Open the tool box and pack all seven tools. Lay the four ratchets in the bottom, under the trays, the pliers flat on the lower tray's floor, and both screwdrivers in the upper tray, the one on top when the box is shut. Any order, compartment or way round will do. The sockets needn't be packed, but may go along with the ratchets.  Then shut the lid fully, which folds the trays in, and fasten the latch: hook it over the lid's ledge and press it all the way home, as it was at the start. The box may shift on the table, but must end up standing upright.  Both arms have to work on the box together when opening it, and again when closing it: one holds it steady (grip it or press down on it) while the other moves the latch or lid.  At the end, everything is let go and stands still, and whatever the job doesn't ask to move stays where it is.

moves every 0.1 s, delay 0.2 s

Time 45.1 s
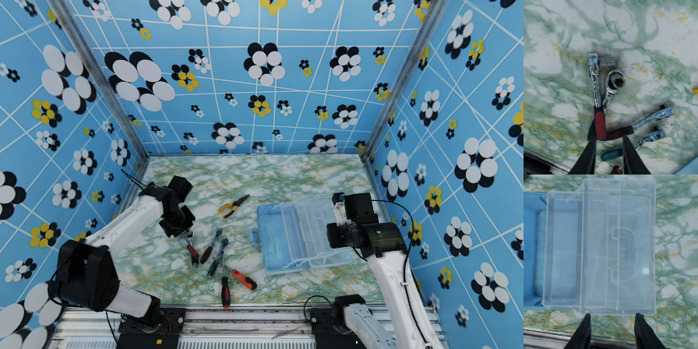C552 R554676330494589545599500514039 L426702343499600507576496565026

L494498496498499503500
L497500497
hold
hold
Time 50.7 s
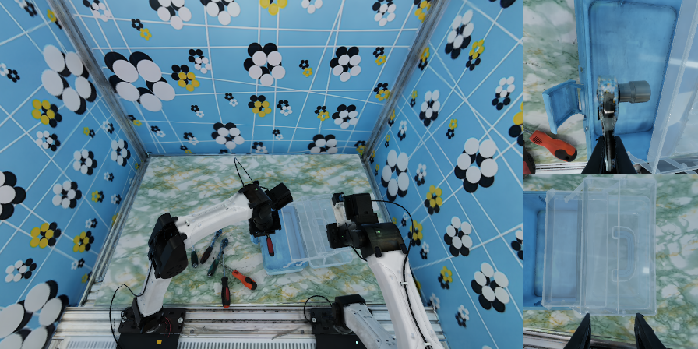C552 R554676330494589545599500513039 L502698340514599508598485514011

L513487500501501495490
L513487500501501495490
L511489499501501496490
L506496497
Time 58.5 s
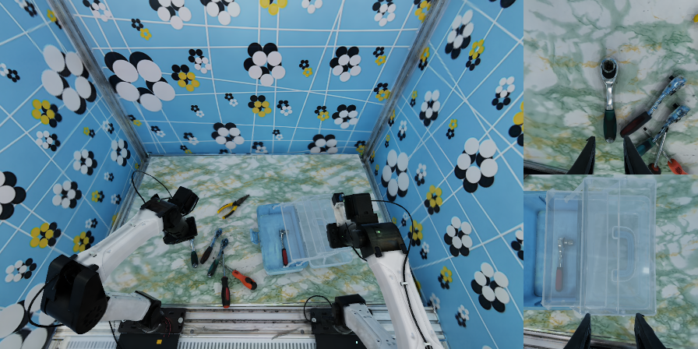C552 R554676330494589545599500513039 L429703338496599515595499531027

hold
hold
L505514511504500498505
L508527522509501496505
L505542519506501497500
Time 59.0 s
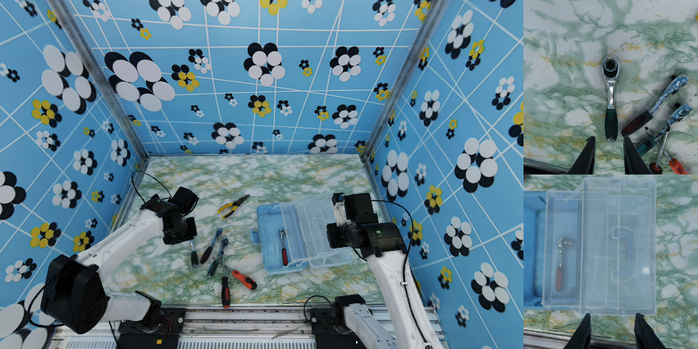C552 R554676330494589545599500513039 L429703338496599515595500531028

L502547515504501499500
L501540512502501499500
L501533511502500499500
L501524512503500499500
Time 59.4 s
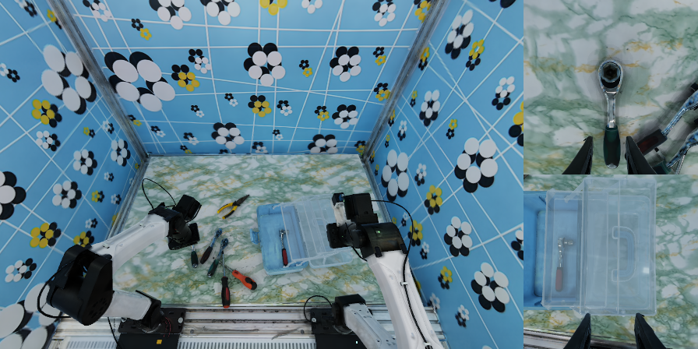C552 R554676330494589545599500513039 L428716338495599514595500530032

L501519510
L500515506501500499500
L500513504
L500509504
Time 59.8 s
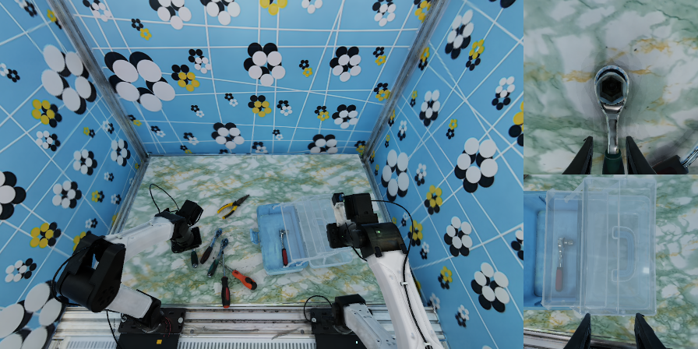C552 R554676330494589545599500513039 L428724339495599514595500530032

L501506502
L501503503
L501503502
L501503502
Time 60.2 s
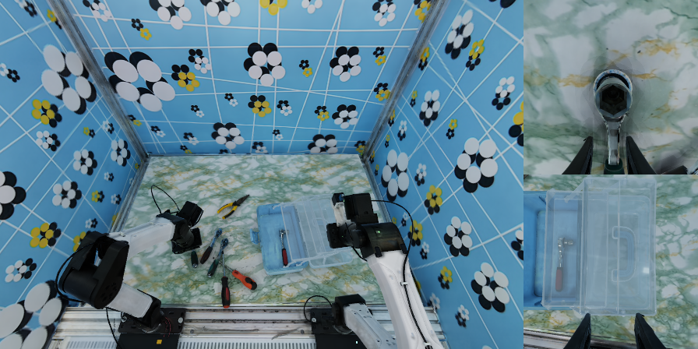C552 R554676330494589545599500513039 L428726339495599514595500530032

L500503501
L500503501499500500468
L500502500499500500468
L501501500499500500488
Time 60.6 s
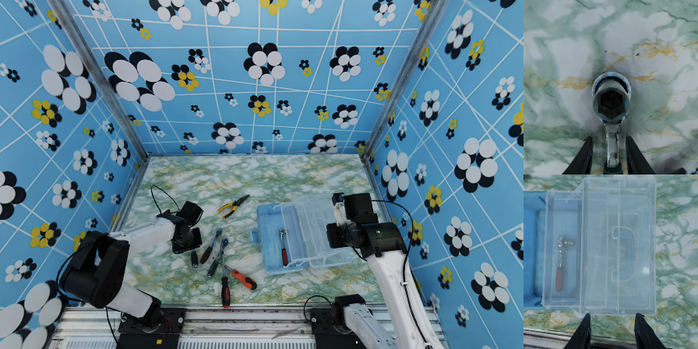C552 R554676330494589545599500513039 L428726340495599514595500530022

L501501500499500500490
L501501500499500500490
L501501500499500500490
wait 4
L496486488494499502490
L491472476489498504490
L500452485493496501490
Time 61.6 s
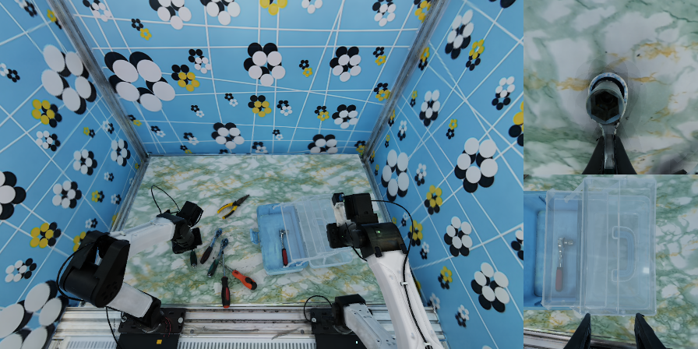C552 R554676330494589545599500513039 L427727340495599514595500530010

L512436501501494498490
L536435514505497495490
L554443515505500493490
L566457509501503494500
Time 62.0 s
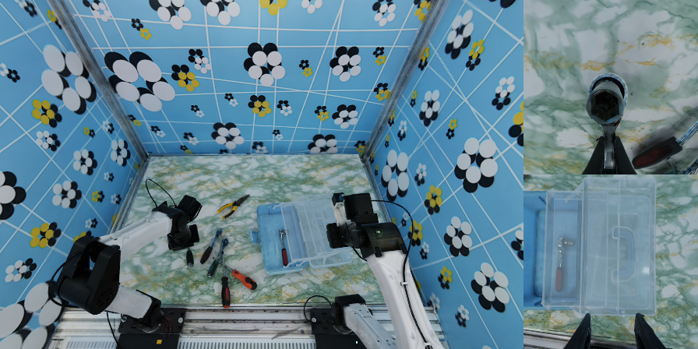C552 R554676330494589545599500513039 L428715339494599509595503533005

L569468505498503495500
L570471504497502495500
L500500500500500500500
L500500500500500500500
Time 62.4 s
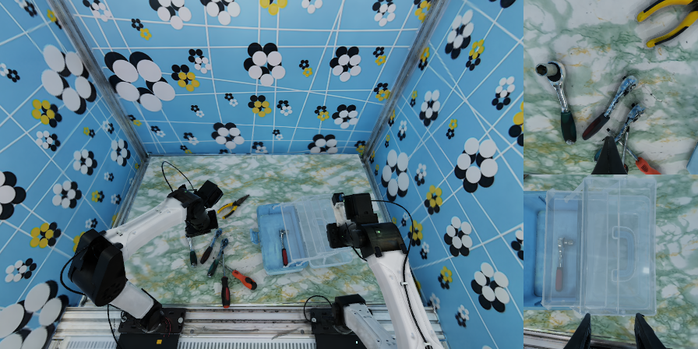C552 R554676330494589545599500513039 L449702345500599514597496525000

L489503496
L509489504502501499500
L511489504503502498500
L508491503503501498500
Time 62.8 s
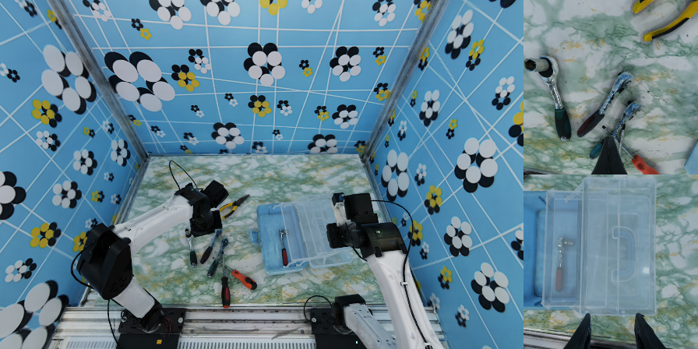C552 R554676330494589545599500513039 L450704344498599511597499526000

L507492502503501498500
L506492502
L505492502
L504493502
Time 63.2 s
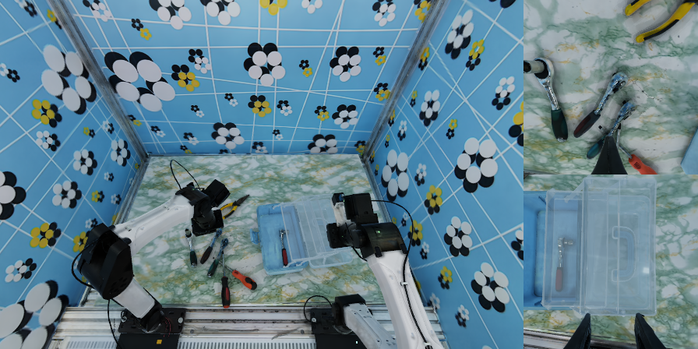C552 R554676330494589545599500513039 L451703345499599512597498525000

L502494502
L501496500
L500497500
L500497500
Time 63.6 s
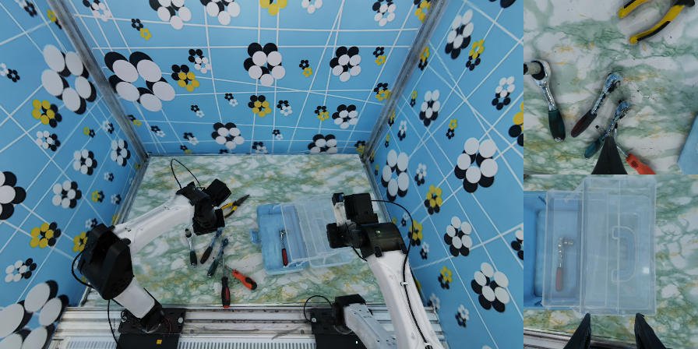C552 R554676330494589545599500513039 L452702345500599513597497524000

L500498500
hold
hold
hold
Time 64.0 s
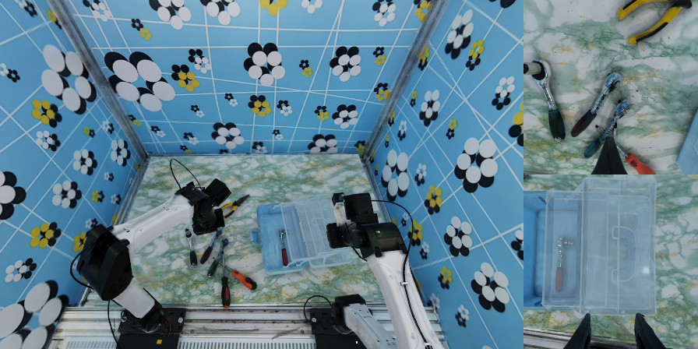C552 R554676330494589545599500513039 L452701345501599514597496524000

hold
L485501495499501502514
L471502491499502504510
L451505483499500505523
L435510478498497506514
L438511479497495506517
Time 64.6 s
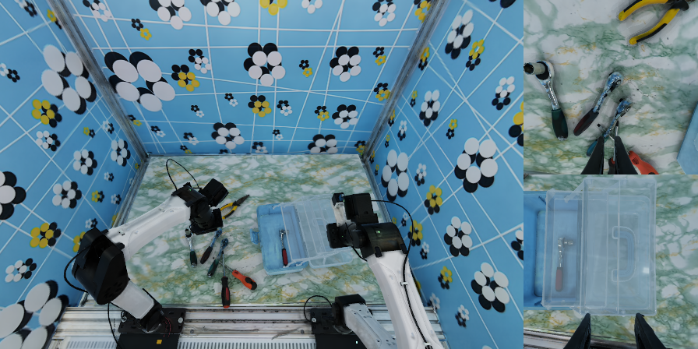C552 R554676330494589545599500513039 L449700344501599516597495523014

L449510483497495505509
L470510488497498504505
L484511492497500503500
L492510494496501503500
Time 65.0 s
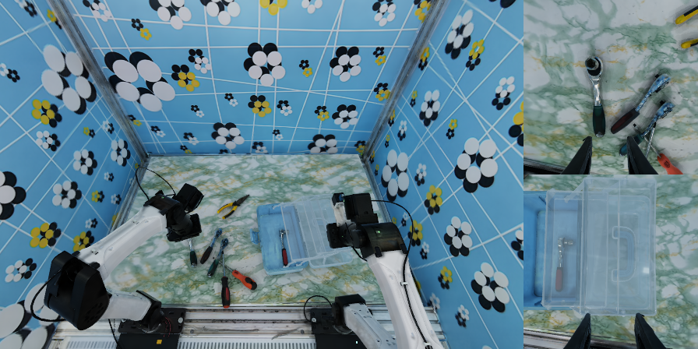C552 R554676330494589545599500513039 L432700339497599516595498531033

L494509495497501502500
L494509495497501502500
L494509495497501502500
L494507497497501502500
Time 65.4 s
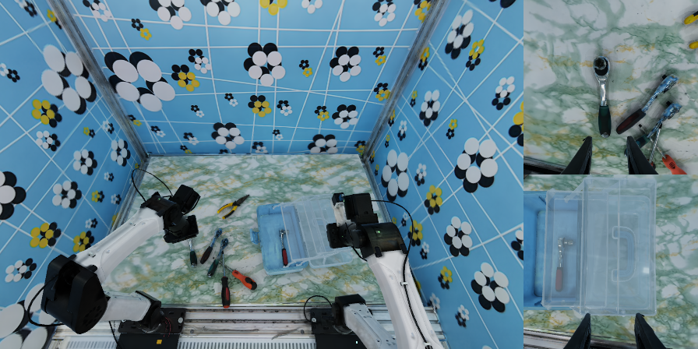C552 R554676330494589545599500513039 L430701338496599515595499531033

L496504499
L498503500
L499503499
L500503499
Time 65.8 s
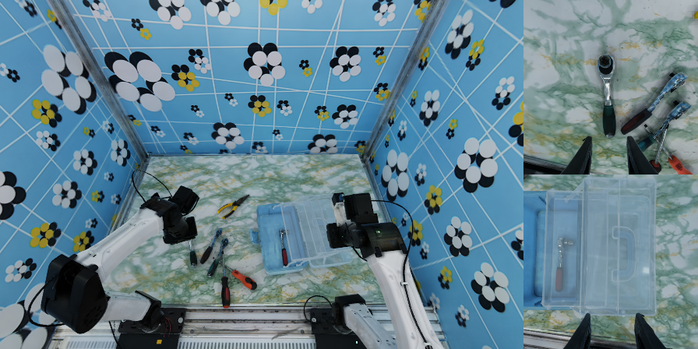C552 R554676330494589545599500513039 L429702337495599514595500530033

L500503499
hold
hold
hold
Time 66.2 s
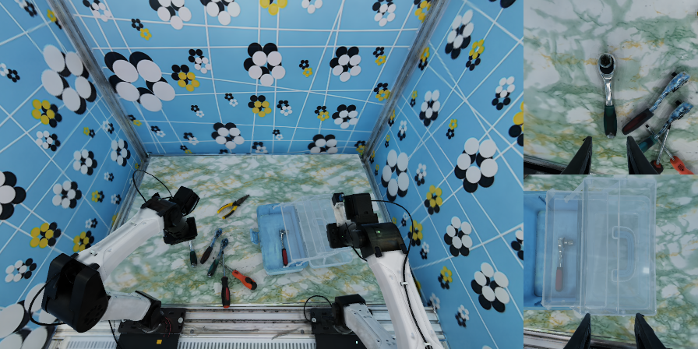C552 R554676330494589545599500513039 L429702337495599513595501530033

hold
L502513512505498498500
L503526525509497496500
L499540522507496497500
L496544518504496498500
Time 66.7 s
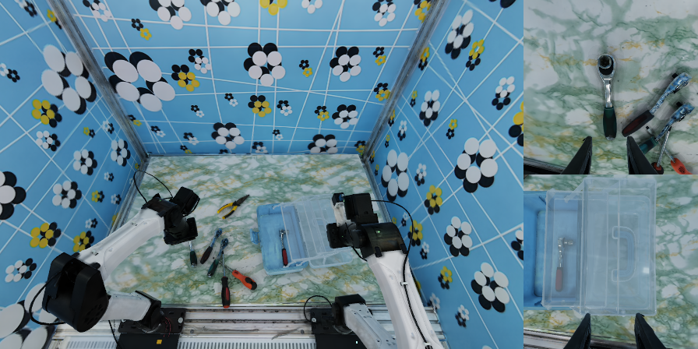C552 R554676330494589545599500513039 L429705338495599514595501530033

L497537512503498499500
L499530511503499499500
L501521510503500499500
L501516509
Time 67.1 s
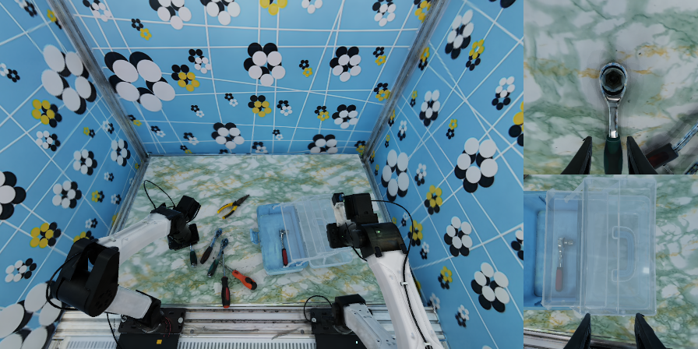C552 R554676330494589545599500513039 L426720339494599512594502534033

L500512506502500499500
L499509503501500500500
L499505503
L500502503
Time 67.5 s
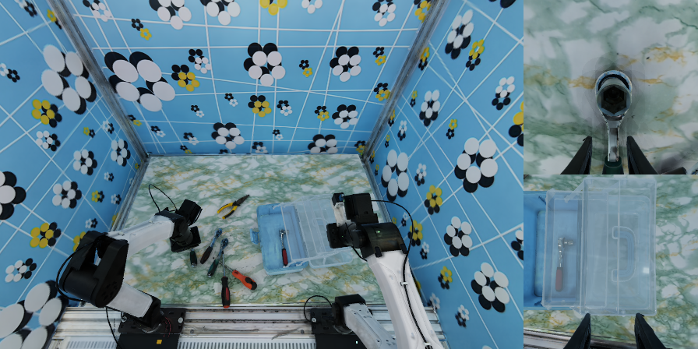C552 R554676330494589545599500513039 L426726340494599512594501535033

L500500503
L500500502
hold
hold
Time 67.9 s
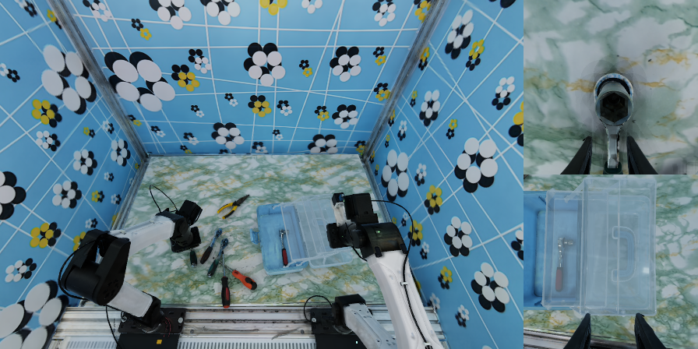C552 R554676330494589545599500513039 L426727340494599513594501535033

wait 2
L500500501500500500466
L500500500500500500466
L500500500500500500487
L500500500499500500490
L500500500499500500490
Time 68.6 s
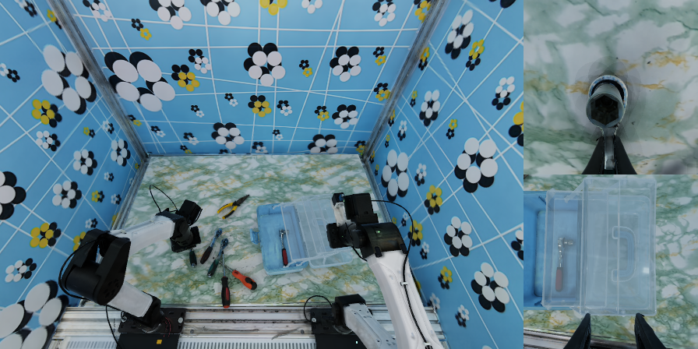C552 R554676330494589545599500513039 L426727341494599513594501535010

L500500500499500500490
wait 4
L496485489495499501490
L492470477490498503490
L501451486493496501490
L513436501501495497490
L537437512506498494490
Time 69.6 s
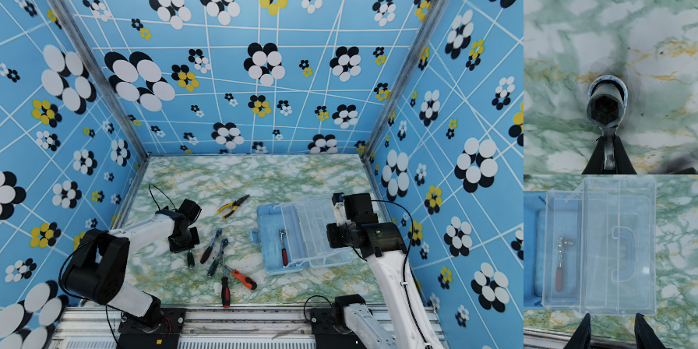C552 R554676330494589545599500513039 L425724338492599506594506535010

L555446512505501493490
L570459507502504493490
L573467505499504494490
L573471504498504494490
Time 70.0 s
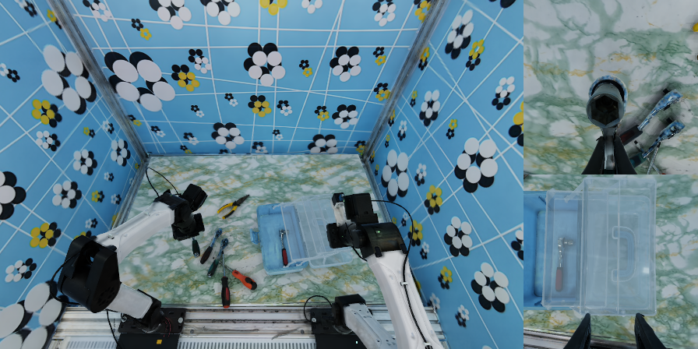C552 R554676330494589545599500513039 L436706344495599513594500533010

L572470504498504494490
L574467507500504492490
L576466508501504491490
L579471510502504490490
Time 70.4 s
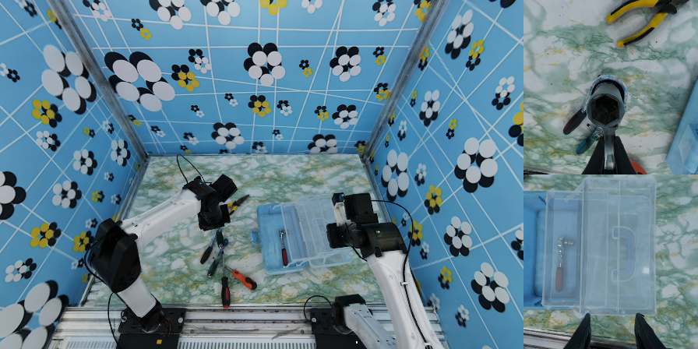C552 R554676330494589545599500513039 L459698349500599513597496524010

L581476511503504489490
L578489511503504488490
L574498511504504488490
L564510509504503488490
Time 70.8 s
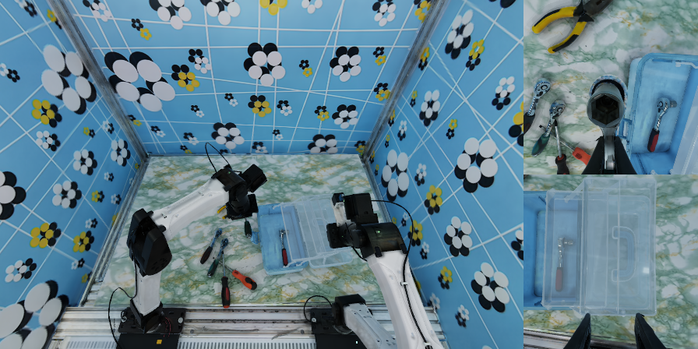C552 R554676330494589545599500513039 L485692355509598517598488517010

L559515510505503488490
L543523505504502489490
L533526503504501490490
L527527500503500489490
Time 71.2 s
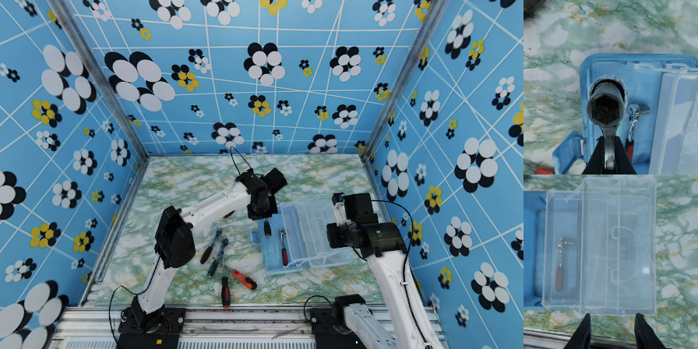C552 R554676330494589545599500513039 L502702359514597517598483512010

L528530499502500488490
L526525498502500487490
L524522496501500487490
L519515493501500489490
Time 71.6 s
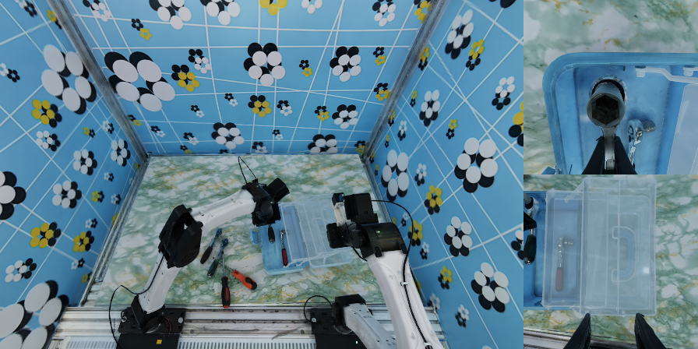C552 R554676330494589545599500513039 L504713359517597518597481512010

L517509493501500490490
L518502495501500491490
L519497496501501492490
L516494496501501494490
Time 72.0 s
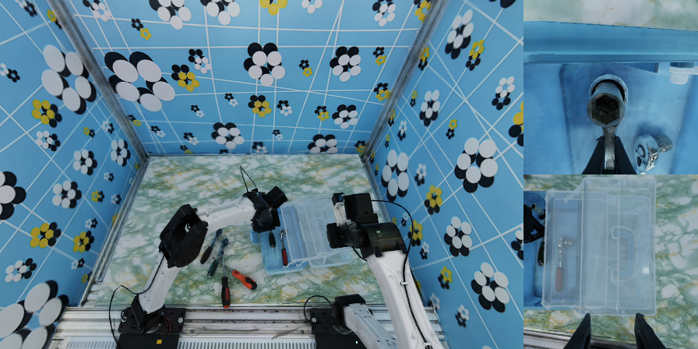C552 R554676330494589545599500513039 L505722358521596517596477513010

L515494495500501494490
L514494495500501495490
L514493494500501495490
L514493495500501495490
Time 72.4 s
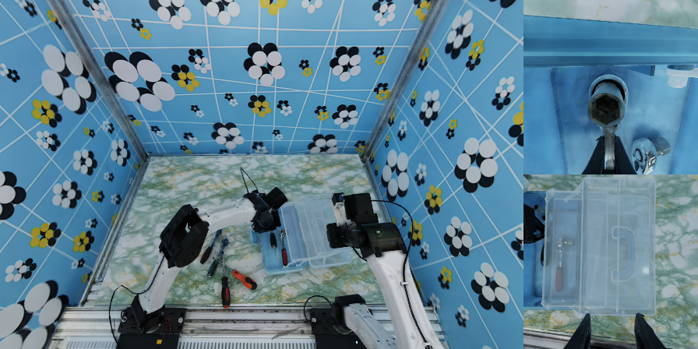C552 R554676330494589545599500513039 L506723358522596517596476513010

L514492495500501494490
L513492496501501495490
L510492498501500496490
L505493500501500497490
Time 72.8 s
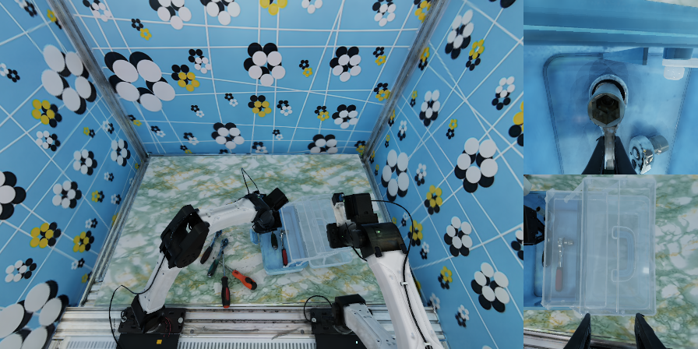C552 R554676330494589545599500513039 L507723357524596517596474513010

L502494501
L500494502
L499495502
L499495501
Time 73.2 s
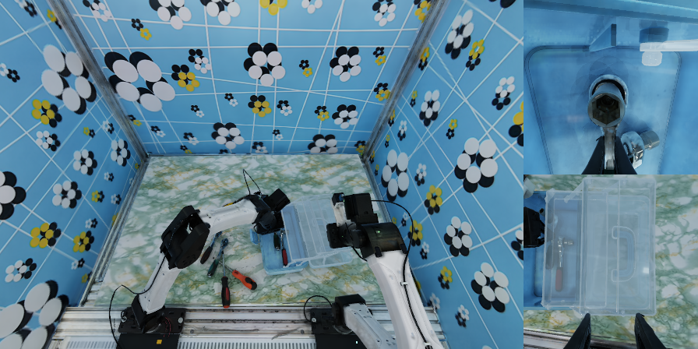C552 R554676330494589545599500513039 L509723356526595517595472512010

L499495501
L499495501
L499496501
L499496501
L499496501
L499498500
hold
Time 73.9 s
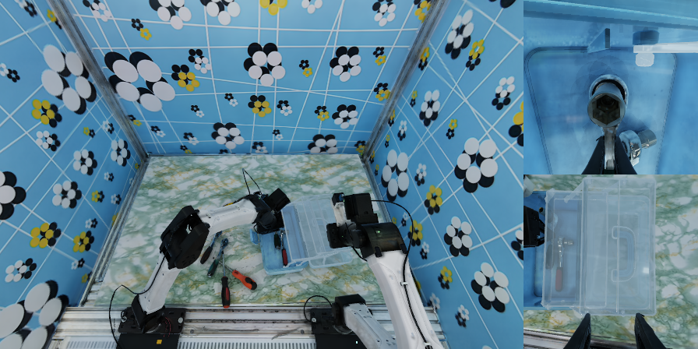C552 R554676330494589545599500513039 L510722356527595517595471512010

L498502500
L499502500
hold
hold
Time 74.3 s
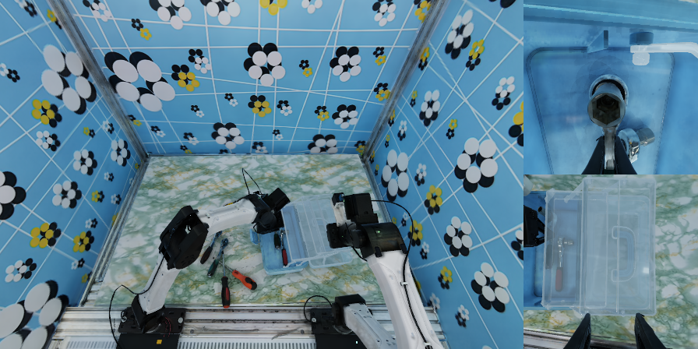C552 R554676330494589545599500513039 L510721356527595517595471512010

hold
L495503496498500503514
L491505492496500505513
L484492489495500506511
L478478488494500507500
L478456490496502506500
L480440493498504504500
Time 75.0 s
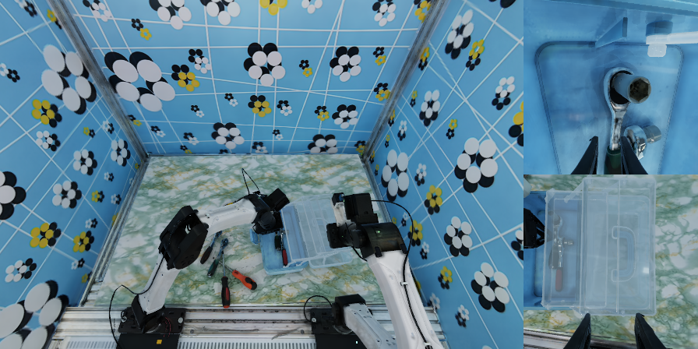C552 R554676330494589545599500513039 L507721355524596515596474513022

L479433498501509502500
L473435499503513503500
L456451495504518506500
L444465491505521509500
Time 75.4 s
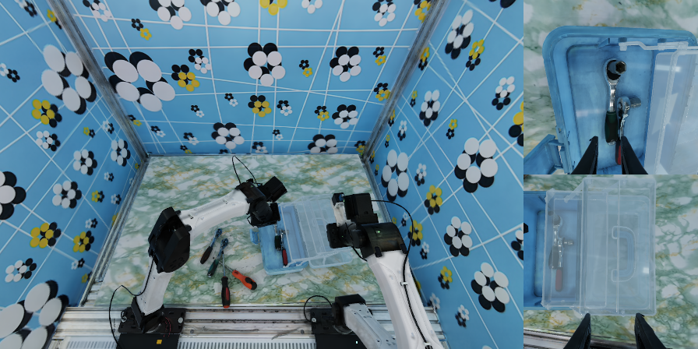C552 R554676330494589545599500513040 L503698354526595517596472507022

L430490485504523513505
L424510482502525516505
L422528480501525518505
L424535481501526518500
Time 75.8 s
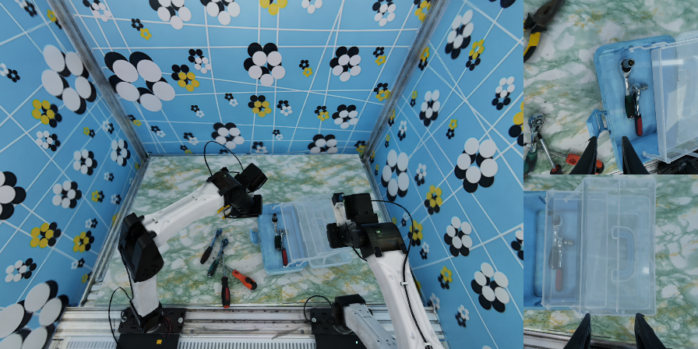C552 R554676330494589545599500513040 L487687352525595519597476491025

L426536481501523517500
L428534483501520515500
L440528486500514512500
L451524489499509510500
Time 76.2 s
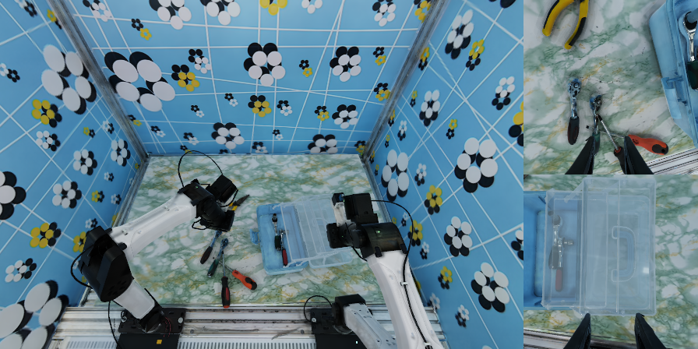C552 R554676330494589545599500513040 L461696344514598514596490473028

L473516495499507507500
L486512499499505505500
L495508501499504504500
L495508501498503504500
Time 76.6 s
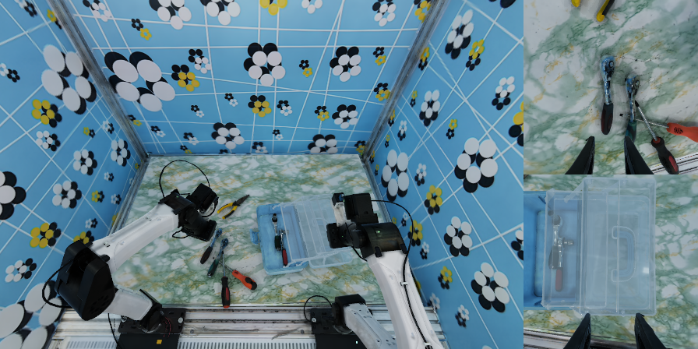C552 R554676330494589545599500513040 L447701340508599513594496466028

L495508499498502504500
L494508499498501504500
L495508499498501504500
L496507499497500503500
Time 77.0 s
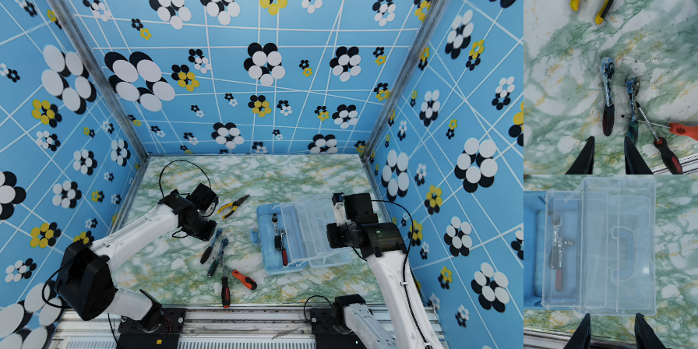C552 R554676330494589545599500513040 L447701340508599514593497464028

L497506499498500502500
L498504499
L499502498
hold
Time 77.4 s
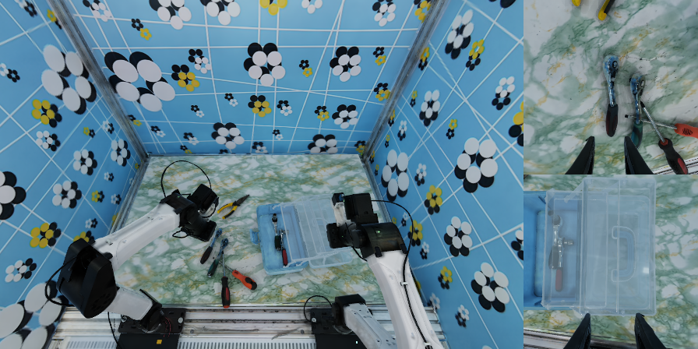C552 R554676330494589545599500513040 L446702340506599513593499463028

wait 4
L507513511503499498500
L514526522507499496500
L513540520505499497500
L510545516503499498500
L508538512503499498500
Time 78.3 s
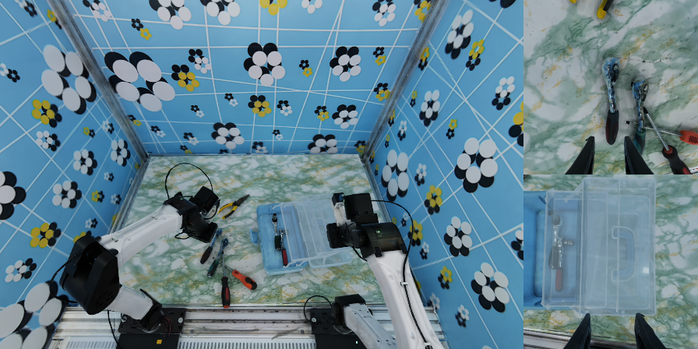C552 R554676330494589545599500513040 L447708341506599513593499463028

L507531511503499498500
L506521511503499498500
L505516510503499498500
L504512507
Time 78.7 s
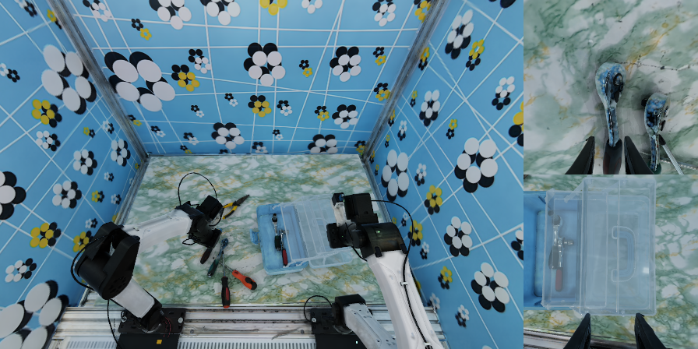C552 R554676330494589545599500513040 L447722342505599511593500463028

L502511504501499499500
L501506504
L502503504
L502500504
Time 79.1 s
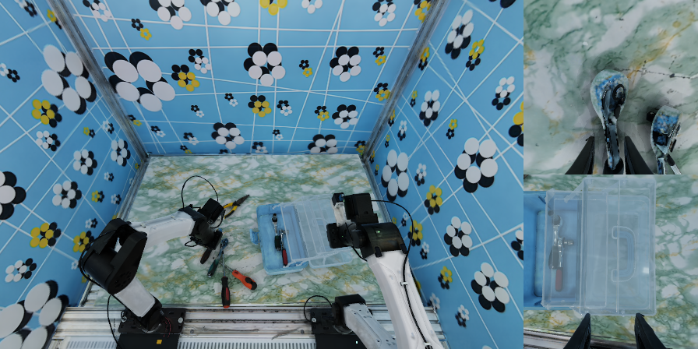C552 R554676330494589545599500513040 L448726342505599511593500463028

L502500504
L502500503
L502500503
L501500503501499499471
L501500502501499500471
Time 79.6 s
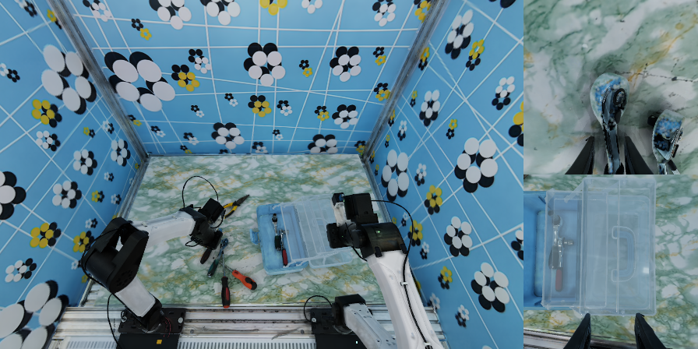C552 R554676330494589545599500513040 L448727343505599511593500463028

L500500501500499500487
L500500501500500500487
L501500501500500500487
hold
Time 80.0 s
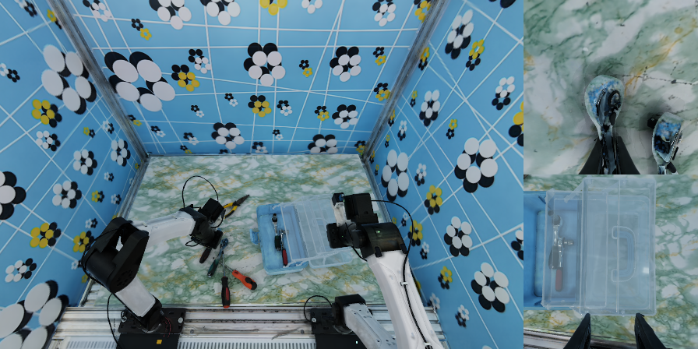C552 R554676330494589545599500513040 L448727343505599512593499464014

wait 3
L494485490495498503490
L487470479490497506490
L495450485493490504490
L505434494498484500490
L529430498502481497490
L547435495502480497490
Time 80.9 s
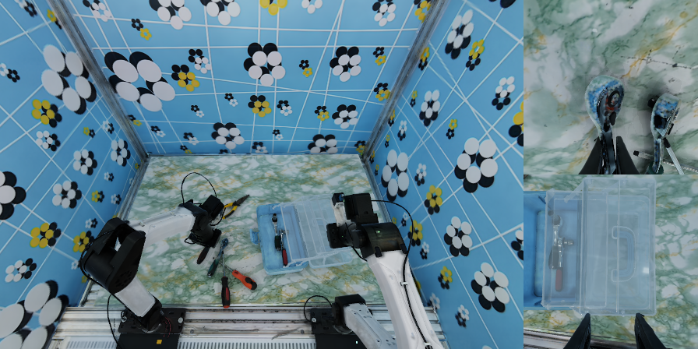C552 R554676330494589545599500513040 L447718342501600505596501472014

L561445488500480497490
L562455486498478498490
L566462490499478496490
L571463496501478494490
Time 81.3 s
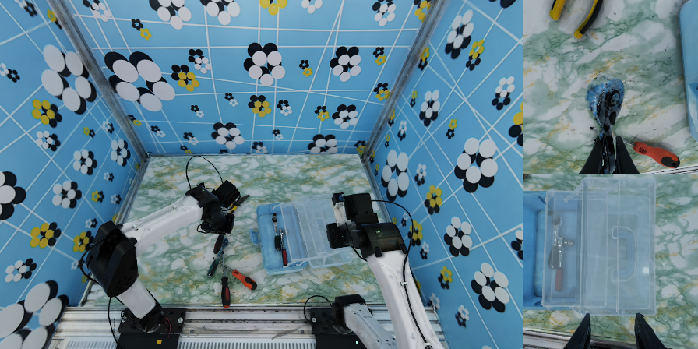C552 R554676330494589545599500513040 L465700344506599512599496484014

L572474498503479492490
L570486499503481491490
L563504498502485492490
L562513500503490491490
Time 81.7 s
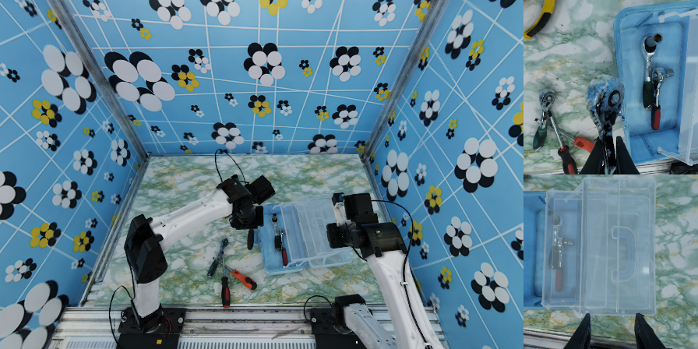C552 R554676330494589545599500513040 L491692344512598515599488502014

L544524500503494493490
L529530500504496494490
L512534499503498497490
L502540498501499500490
